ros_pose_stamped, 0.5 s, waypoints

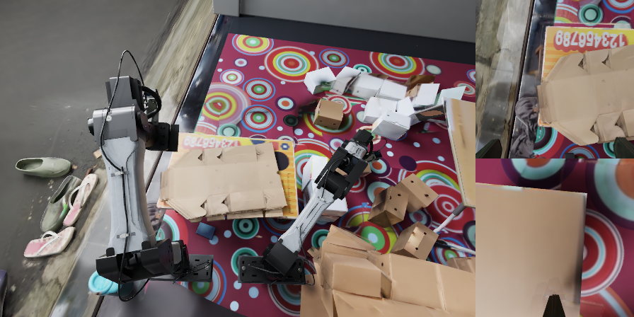R 446 -538 94, 18 -41 -89, -98 -18 -11, 0. L 276 191 506, 48 2 -87, 0 -100 -3, 92. Camera -116 -26 1067, 52 0 -85, 2 -100 2
right_pose: {position: {x: 0.4462, y: -0.5383, z: 0.0940}, orientation: {x: 0.740, y: -0.632, z: 0.206, w: 0.102}}
right_gripper: {position: 0.0000}
left_pose: {position: {x: 0.2756, y: 0.1907, z: 0.5063}, orientation: {x: -0.968, y: 0.005, z: -0.250, w: 0.012}}
left_gripper: {position: 0.0922}

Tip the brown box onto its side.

right_pose: {position: {x: 0.4386, y: -0.5465, z: 0.0771}, orientation: {x: 0.724, y: -0.648, z: 0.206, w: 0.115}}
left_pose: {position: {x: 0.2756, y: 0.1906, z: 0.5065}, orientation: {x: -0.968, y: 0.005, z: -0.250, w: 0.012}}
